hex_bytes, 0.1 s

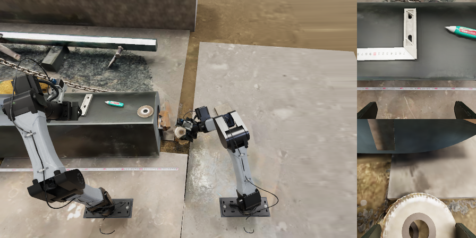R -6 1064 528, -73 67 12, 13 -4 99, 82. L -444 668 419, 0 89 46, 100 -1 0, 88. Camera 1091, -2 87 50, 100 3 0

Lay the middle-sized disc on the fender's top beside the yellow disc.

7F77F78068067F78058DF8008008008008008000A4
